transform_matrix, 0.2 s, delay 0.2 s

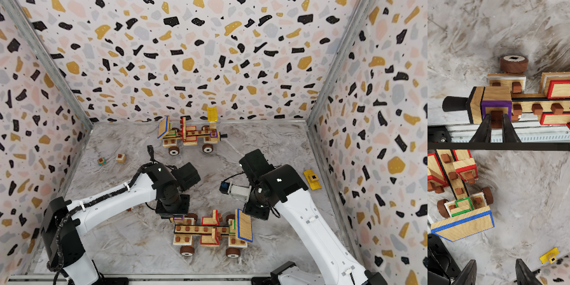R 194 -206 224, 24 11 -97, 93 -31 19, 45. L 207 40 129, 2 -2 -100, -6 -100 2, 13. Camera -118 -107 907, 63 2 -77, 0 -100 -3
right matrix: 0.275 0.932 0.237 0.194 0.946 -0.307 0.110 -0.206 0.175 0.194 -0.965 0.224; gripper: 0.045
left matrix: 0.998 -0.057 0.023 0.207 -0.057 -0.998 -0.023 0.040 0.024 0.021 -0.999 0.129; gripper: 0.013

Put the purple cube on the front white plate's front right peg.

right matrix: 0.274 0.932 0.239 0.194 0.946 -0.307 0.109 -0.206 0.175 0.196 -0.965 0.224
left matrix: 0.998 -0.056 0.016 0.207 -0.056 -0.998 -0.013 0.041 0.017 0.012 -1.000 0.124; gripper: 0.000
